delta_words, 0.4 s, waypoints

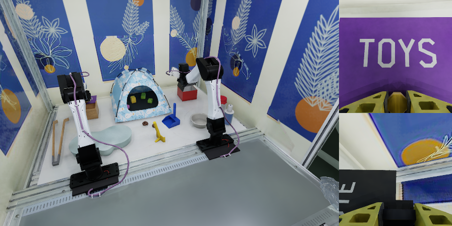R 106 468 1258, 9 14 99, 31 -95 10, 26. L -569 587 1052, -19 77 61, 95 -1 30, 16. Camera 670, 0 55 84, 100 0 0

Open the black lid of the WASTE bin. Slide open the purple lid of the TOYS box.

R left 43 up 8 near 15 tipaway 8 cw 1 tipright 22 close 11 L away 1 tipaway 0 close 16
